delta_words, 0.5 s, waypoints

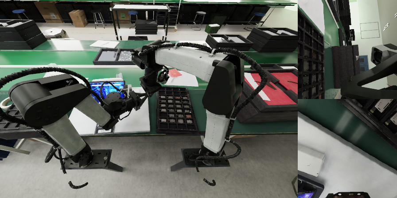R 6 419 366, -6 100 6, 57 8 -82, 28. L -7 425 360, 81 2 58, 7 -100 -6, 1. Camera 558, 1 79 62, 100 -1 0

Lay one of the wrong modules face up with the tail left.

R right 19 down 2 away 8 tipaway 1 ccw 3 close 4 L right 0 open 22
